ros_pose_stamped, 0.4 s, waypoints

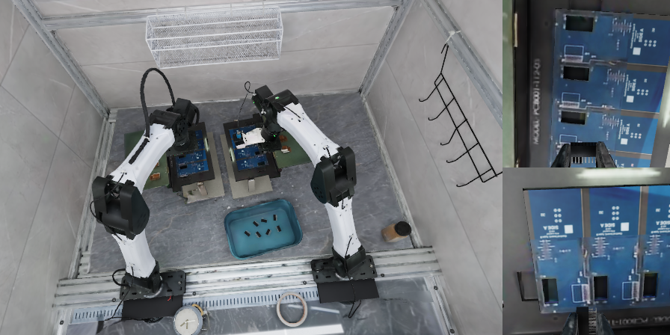R 390 -78 154, 0 23 -97, 99 12 3, 13. L 406 191 163, 27 13 -95, 23 -97 -6, 19. Camera -112 -12 973, 47 -2 -88, -8 -100 -1
right_pose: {position: {x: 0.3903, y: -0.0779, z: 0.1538}, orientation: {x: -0.656, y: -0.745, z: -0.087, w: 0.079}}
right_gripper: {position: 0.0125}
left_pose: {position: {x: 0.4059, y: 0.1913, z: 0.1627}, orientation: {x: -0.982, y: -0.108, z: -0.144, w: 0.048}}
left_gripper: {position: 0.0191}

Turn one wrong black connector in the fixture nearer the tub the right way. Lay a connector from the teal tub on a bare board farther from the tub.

right_pose: {position: {x: 0.3874, y: -0.0713, z: 0.1344}, orientation: {x: -0.651, y: -0.749, z: -0.074, w: 0.098}}
right_gripper: {position: 0.0057}
left_pose: {position: {x: 0.4788, y: 0.2231, z: 0.1491}, orientation: {x: -0.980, y: -0.072, z: -0.187, w: 0.016}}
left_gripper: {position: 0.0123}
